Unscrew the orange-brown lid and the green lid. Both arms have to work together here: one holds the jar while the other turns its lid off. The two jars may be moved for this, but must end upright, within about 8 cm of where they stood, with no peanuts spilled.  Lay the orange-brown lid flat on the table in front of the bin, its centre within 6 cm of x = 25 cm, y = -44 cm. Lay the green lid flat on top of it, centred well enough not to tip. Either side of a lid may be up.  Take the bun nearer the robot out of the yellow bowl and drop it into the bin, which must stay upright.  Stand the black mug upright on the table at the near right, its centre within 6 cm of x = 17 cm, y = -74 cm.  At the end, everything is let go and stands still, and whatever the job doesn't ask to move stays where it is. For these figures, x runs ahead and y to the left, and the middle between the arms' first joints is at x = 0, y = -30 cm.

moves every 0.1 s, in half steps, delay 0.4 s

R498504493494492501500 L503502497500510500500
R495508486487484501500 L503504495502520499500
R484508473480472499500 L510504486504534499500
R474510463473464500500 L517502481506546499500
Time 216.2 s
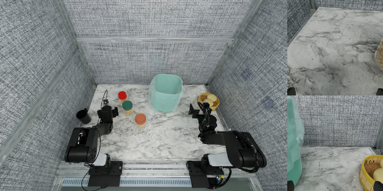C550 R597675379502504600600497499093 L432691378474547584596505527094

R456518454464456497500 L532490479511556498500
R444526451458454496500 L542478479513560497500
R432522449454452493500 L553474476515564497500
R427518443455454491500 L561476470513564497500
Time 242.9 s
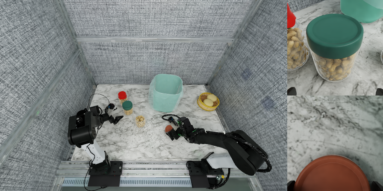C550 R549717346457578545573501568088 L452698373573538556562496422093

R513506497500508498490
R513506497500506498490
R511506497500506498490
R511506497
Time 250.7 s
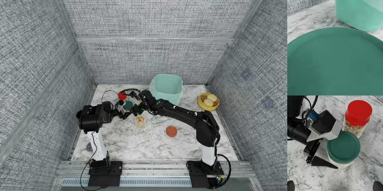C550 R480674371436564543556500583092 L468704386579534551556495417093

R487498495500494500500
R487498493500494500500
R487498495500494500500
R489498495
R491498496
R491498496
R491498496
R491498496
R491498496
R491498496
R493498496
R497500497
hold
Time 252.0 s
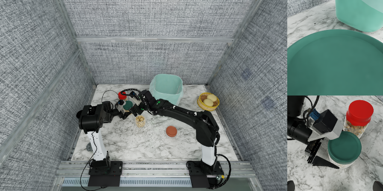C550 R479674371435564542555501584092 L468704386579533552556496417093

hold
hold
L500500500500500500467
L500500500500500500467
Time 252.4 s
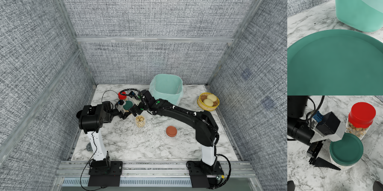C550 R478674370435563541553501584092 L468704386579533552556496417093

L498502500500500502477
L498502500500500502477
L498500500500500502477
L499482498
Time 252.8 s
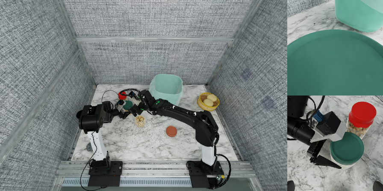C550 R478674370435564541553500585092 L468704386579533551556495417084

L497462497
L492446490
L487430485
L479432478506498499490
L472438473514500501490
R490518506 L470462472516500500490
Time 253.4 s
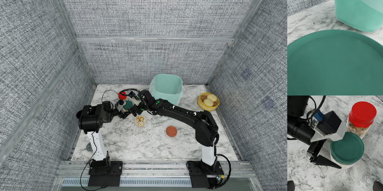C550 R478674370435564541553500585092 L468703385579535550556493417084

R483534510 L475480475516504500490
R483532510 L490476483519506498490
R481530512 L500474492521508499490
R479518511 L503476497521510497490
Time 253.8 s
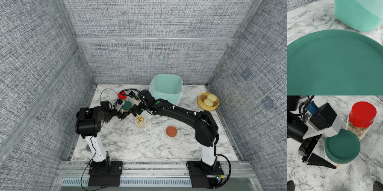C550 R478675370435564541553501585092 L465701381577538551558489420084

R476512513505500505500 L503480497521510497490
R479510511505500505500 L503484497519508496490
R483502510505500505500 L501484496517508498490
R486498509505500505500 L499488496513506497490
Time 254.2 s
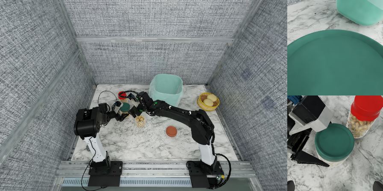C550 R476682371436566539553501585092 L463703379576539551559489420084

R485498511505500505500 L499492496511506497490
R485500511505500505500 L499498496511504497490
R486506509505500505500 L499502494509504498490
R486508509 L498506491507504498490
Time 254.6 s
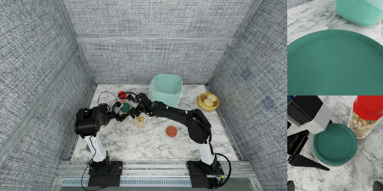C550 R475685372436566539553501585092 L463703379577537552558492419084

R488502507503500505500 L496504491
R490500506 L496504491
R491494504 L496504491
R491490504505500505500 L496504491
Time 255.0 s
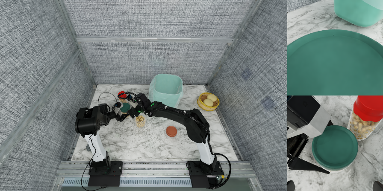C550 R473687373436566540553501585092 L464703380578535552556495418084

R493490502505500505500 L496504491
R493492502 L496504491
R496494501 L496504491
R496494501 L498504491
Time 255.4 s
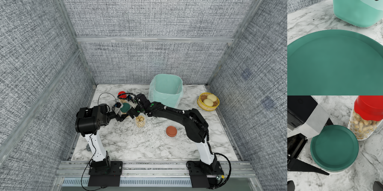C550 R473688374436566539553501585092 L464704380579534551556495417084

R496496501 L499504494
R496496501 L501504496
R496496501 L501504496
R496496501 L501504496
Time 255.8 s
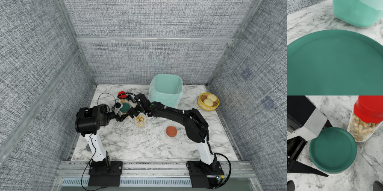C550 R473687374435565540553501585092 L463704379579533551556496417084

R496496501 L501504496
R496496501 L501504496
R496496499 L501504496
L501504496
L501504496
R504504501 L500504498
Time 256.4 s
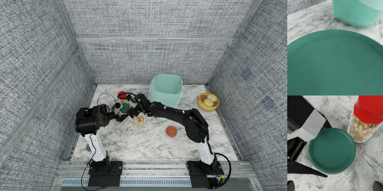C550 R472687374435564540553501585092 L463704379579533551555496417084

R504504501 L500504498
R504504501 L500504498
R504504501 L500504498
R504504499 L500504498
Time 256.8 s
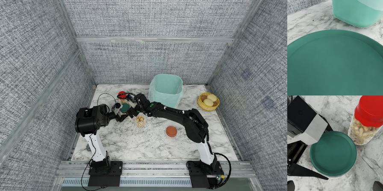C550 R471686374434563540553500585092 L463704379579532551555496417084

R504506499 L500504498
R504504499 L500504498
R504504499 L500504498
R504506499 L500504498
R484518515499500498500 L499504498
R467530525499498498500 L499504498
R465530524
R471532520497496495500
R476524515497496497500 L500504498
R473514516 L500504498
R479518511
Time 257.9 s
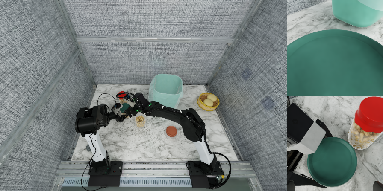C550 R467689378434563541552500585092 L463704379579532551555496417084

R488518505
R491518502497498495500
R491518502497498495500 L499504498
R491520504497498495500
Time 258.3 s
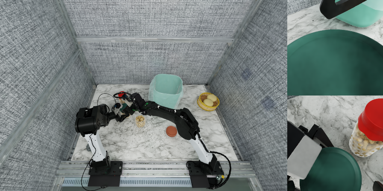C550 R462692381433562540551500586092 L463704379580532551555496417084

R491524504495498495500
R493524504495500495500
R495522503495500495500
R500520500495500495500
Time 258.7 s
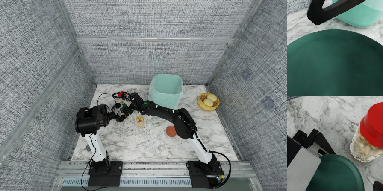C550 R460692382432562540551500586092 L463704379580532551555496417084

R505520497495500495500
R505518497495500495500
R505518497495500495500
R505520497495500495500
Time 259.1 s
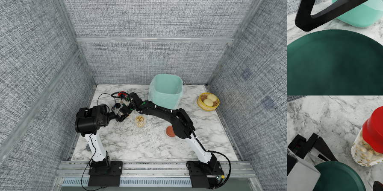C550 R458693383432562539550500587092 L463704379580532551555496417084

R505520497495500495500
R505520497495500495500
R505518497495500495500
R505520497495500495500
R505518497495500495500
R505518497495500495500
R505518497495500495500
R504516499497500495500
R502508499
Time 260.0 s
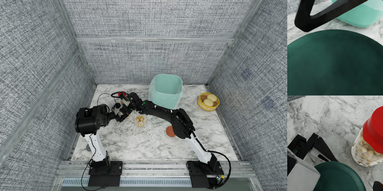C550 R458693383432562539550500587092 L463704379580532551555496417084

hold
hold
hold
R502502500499502498467
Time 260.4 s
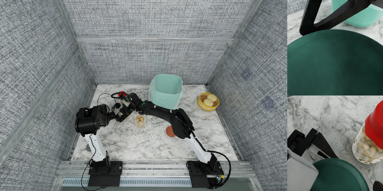C550 R458696382433563538550500587092 L463704379580532551555496417084

R502502500499502498467
R502500500499502498471
R502500500498502500471
R502500500498502500471
R502500500500496500490 L498502500498506501490
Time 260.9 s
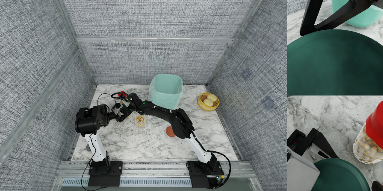C550 R458696382433564538550500587089 L463704379580532551555496417084

R502502500500490500490 L498504500498514501490
R502500500500480498490 L500502500500528502490
R500500498500470498490 L500502498500536502490
R499500494500462498490 L502502499500544500490
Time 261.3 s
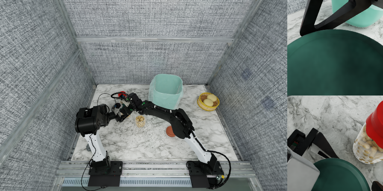C550 R458696382433564538550501587089 L463704379580532551555496417084

R500500490500458498490 L503504495500546498490
R499502487500456498490 L502504490500548498490
R498500483500454498490 L501504486500548498490
R498502481498454500490 L498504481500546498490
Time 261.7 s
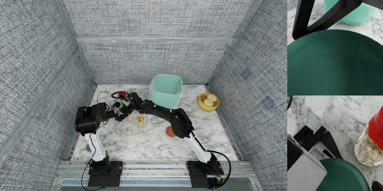C550 R458696383430564532543501590089 L463704380586534538542495409084

R499502477498454500490 L499504477500546498490
R500502475496466499490 L498504475500534500490
R500502475496476501490 L498506475500520500490
R503504480494486501490 L502506476498510501514
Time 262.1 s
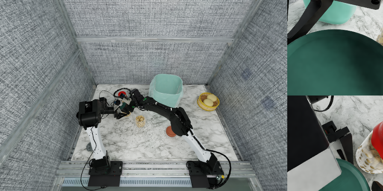C550 R458696384426564521527500596089 L463703382593533516518496402084

R505504489496492499490 L504508484496506501510
R503504495 L504506493496488501509
R503502495 L502504499496470499500
R503502497 L500494508498454500500
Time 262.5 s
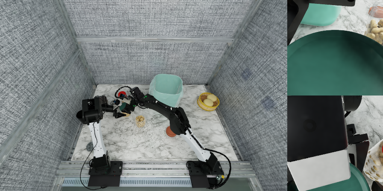C550 R457695381423564510514500599089 L462703380594533505506498400084

R503500505 L497486522498448501500
R511502521502506499490 L495486538498446500500
R515502532504510499490 L495484546499444498500
R518502537504512499490 L494482550500442498500
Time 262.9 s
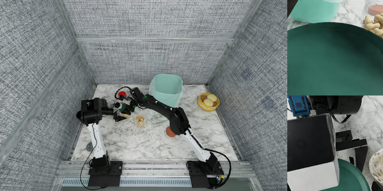C550 R456696377423563504508503600089 L463706375594533513515497401093

R517500539506512499490 L494478550502440499500
R517502539504512499490 L494472548505456497500
R516502537504512499490 L494464548505472495500
R516502537504512499490 L492464541506484493466
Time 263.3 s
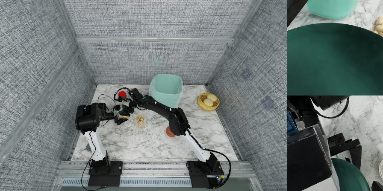C550 R455696375423563502506504600089 L463707373587535536540496408093

R515500532504510499490 L496464534509490496466
R515502530502510499490 L500464527510496494477
R516502529502508499490 L500464525512498495476
R514502528502508500490 L501464523512498495476
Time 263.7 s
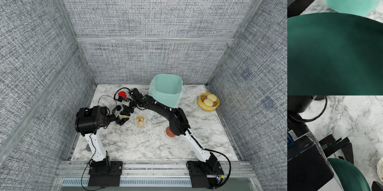C550 R456696376423564504507503600089 L463708376579538549555493417084

R514502528502508500490 L499466522512506495490
R514502526500508500490 L497466520512514495490
R514502526500508500490 L499464520510528494490
R514502526500508500490 L502466517510540492490
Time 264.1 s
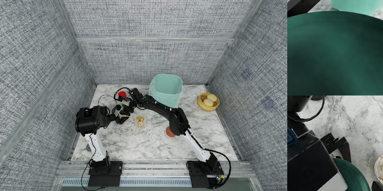C550 R456696376423564504508502600089 L463708376578538549556493417084

R513504524500508498490 L503466515511548490490
R512504517500506498490 L502466509511550488490
R510504509 L500466502507548487490
R508504502 L499466496506546485490
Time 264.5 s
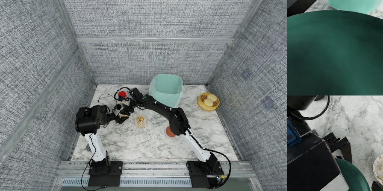C550 R456695378423563506509502600089 L463708377582540542548493412084

R509504498 L498466491504546484490
R509506496495500497490 L498466489502544484490
R510502492493500496490 L497466487499528485490
R511500490493500496490 L497468487499514487490
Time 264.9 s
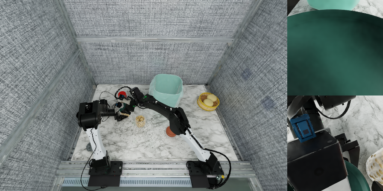C550 R456695381423563509511499599089 L463708380590540520523496403084

R513496491491500494490 L497468489498504489490
R512486503497502497490 L496468501498498489490
R512478511 L498468510498494489490
R513482514 L497468514497492489490
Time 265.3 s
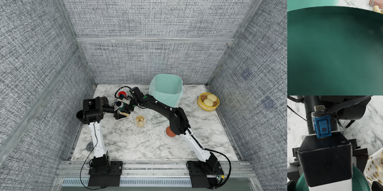C550 R456695380422562508510500599089 L463708379593538502503497400084

R513482515500506498490 L499468514497492489514
R513478515500506498490 L499470514497492489510
R513476515 L482464514498484491509
R509478513 L466462514499478496500
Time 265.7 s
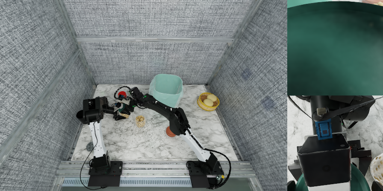C550 R456694378423563506509502600089 L463708377593538500501498400084

R507476512 L453460509500472500500
R507472512 L450456512501472502500
R507474512 L454458513503474505500
R507482512 L465464516503478505500
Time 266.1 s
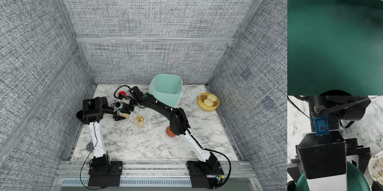C550 R457692378424564506510502599089 L462707376594535502504495400092

R509490506 L472472514501482504500
R507494504 L476474513501484502500
R507498504 L476474513501486502500
R507496504 L476472513503486503500
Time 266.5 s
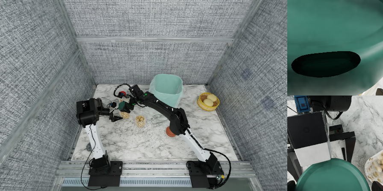C550 R456688379423563508511501599089 L455703375592537513516495401093

R507496504 L476470513503486503500
R507496504 L478470513503486503500
R507498504 L482474514503490503500
R507502504 L488476516504492501500
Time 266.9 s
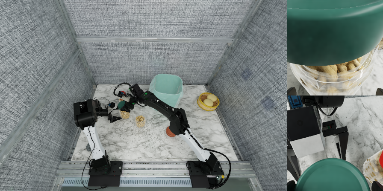C550 R456687380423563508511500599089 L452703374591539518522494402093

R508504502 L492478517504494501500
R507504504 L492478517504494501500
R507504504 L492478517504494501500
R507502504 L492476515504494499500
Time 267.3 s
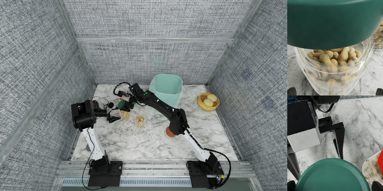C550 R456686380423563508511501599089 L451702373589540521525495403093

R507502504 L492476515504496499500
R507502504 L492476515
R507502504 L492474517504496499500
R507502504 L492474517
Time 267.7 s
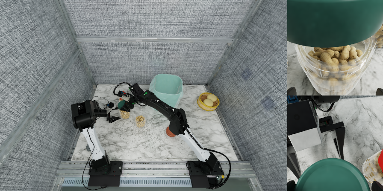C550 R456686380423563508511501599089 L450702373589540521525495403093

R507502504 L492476517504496499500
R507502504 L492476517504496499500
R507502504 L492476517504496499500
R507502504 L492474517504496499500
R507502504 L492474517504496499500
R507502504 L494476515504496499500
R507502504 L494476515
R507502504 L494476515
R505502503 L494476515
R505502503 L494476515
R505502503 L494476515
R505502503 L495478513
R505502503 L498484510
R505502503 L499492506
R503502503 L501496502
R505502503 L501496502
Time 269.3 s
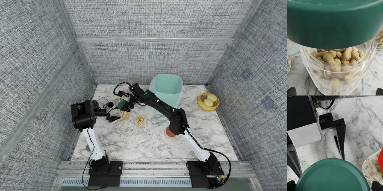C550 R457686380423563508511501599089 L450700375589540523526497404093

R503502503 L501496502
R527482498498512500490 L489490503500488500500
R550464496498522500490 L479482503500476500500
R548456495500522500490 L481484502500478500500
R558424498507518506490 L476486505500476500500
R563426495508510510490 L475492510500474502500
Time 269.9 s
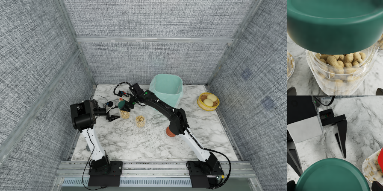C550 R457687380424564508511501599089 L449699375588540524527496404093

R580436483506508508490 L472494504498470501500
R560430490508504510490 L476494506500474502500
R557430485511502513490 L472494512501474502500
R560438475511500513490 L470498511499472504500
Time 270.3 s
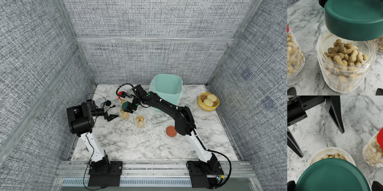C550 R467688377427568511519504598089 L446696374584541534539496408093

R575456461508498510490 L468500507497468503500
R557452471509496513490 L471498507499474504500
R554452474511500513490 L471496509501472504500
R557458471511502513490 L469498511501470504500
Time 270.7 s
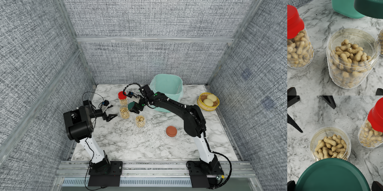C550 R479686374428568514523504597089 L442693374579541545551496414093

R571468462510504511490 L468498507501466504500
R556464472510504511490 L471496509503472505500
R555464476511508513490 L468496513503472505500
R560470475511512513490 L466496512503470505500
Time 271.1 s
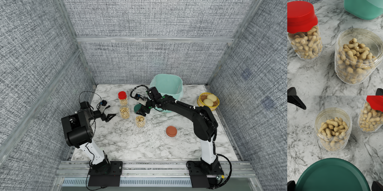C550 R490686370429568516525504597089 L439691373572543555563493422093

R574484467508516510490 L466498506501466506500
R559478479508514508490 L469498507502472507500
R556476483510518509490 L469494509504470507500
R560482482510522509490 L465496510505468505500
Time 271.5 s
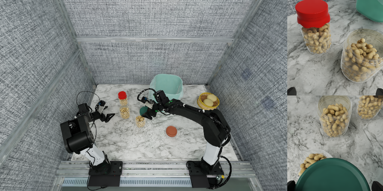C550 R501687364429567519529503596089 L436690372564544563573493432093

R577496471506526508490 L464498504503464505500
R562490482506522508490 L467496508505470505500
R559488486508524508490 L465492510507468506500
R562492484508526508490 L463494507507466506500
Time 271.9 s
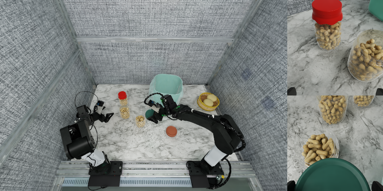C550 R511688360430567525536503593089 L433689371554545571581493442093

R576502473507530506490 L462494503505464505500
R562498482507526506490 L466492506507470506500
R559498486509528506490 L465490508509468506500
R563504485509530506490 L464494506507466506500
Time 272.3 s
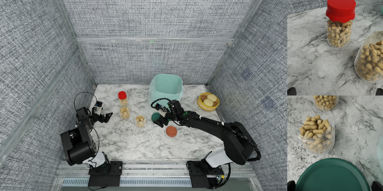C550 R522691355433567533546502589089 L430688370544546577589492454093

R578512476507536506490 L463496501507462506500
R563504485507530506490 L468492505508468508500
R559510488507530506490 L466490504508466508500
R559522488507530506490 L465490502509462506500
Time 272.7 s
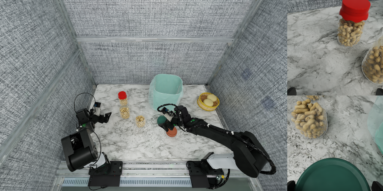C550 R533694351438567542557501582089 L427688369533547582594492467093

R562532482505530505490 L467490500509462506500
R546540491505524505490 L462490497511454507500
R529544501509518506490 L456490495511448507500
R513540507509510506490 L452490493513442507500
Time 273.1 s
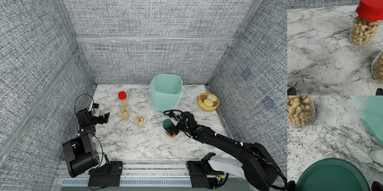C550 R543698347445566551568501573089 L424688367519547586598493482093

R506534510509508506490 L447488489513438507500
R500514516512506509490 L446488487514436510500
R496504516514504510490 L444486484516434510500
R497496512512504509490 L445488480516434510500
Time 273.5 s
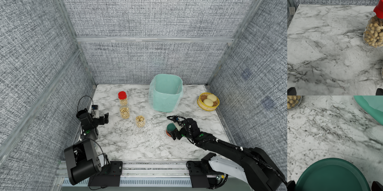C550 R550709344450568553574501568089 L421689365501548588600494502093

R500490510511504507490 L444486478518432509500
R500486508509504506490 L442484476518430509500
R501490504507504506490 L443482474520430511500
R503494503505504503490 L444486470518430511500
